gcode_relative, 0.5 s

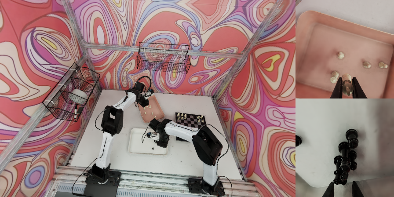R 226 -56 28, -4 -10 -99, 96 -27 -1, 24. L 523 84 100, 33 -44 -84, -76 -65 5, 13. Camera -93 53 882, 65 3 -76, 7 -100 3

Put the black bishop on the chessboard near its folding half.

T1 G91 G1 X0.7 Y-1.6 Z-6.7 A0.5 B0.1 C0.2 S24.7
T2 G91 G1 X0.0 Y0.0 Z0.0 A0.0 B0.0 C0.0 S9.7
